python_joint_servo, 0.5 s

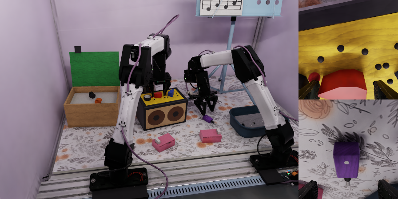R joints 28 132 108 -87 0 0, 319 -139 52, -32 -17 -93, 46 -89 0, 53. L joints -30 122 118 -86 1 -30, 351 100 151, -3 -1 -100, 1 -100 1, 48. Camera -568 289 688, 84 -13 -52, -15 -99 1
right.servo_j([0.486, 2.304, 1.889, -1.519, -0.003, -0.008])
right.gripper.move(0.053)
left.servo_j([-0.518, 2.128, 2.055, -1.507, 0.021, -0.528])
left.gripper.move(0.048)

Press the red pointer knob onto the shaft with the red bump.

right.servo_j([0.484, 2.284, 1.704, -1.342, -0.007, -0.004])
right.gripper.move(0.054)
left.servo_j([-0.498, 2.047, 2.053, -1.516, 0.028, -0.491])
left.gripper.move(0.072)
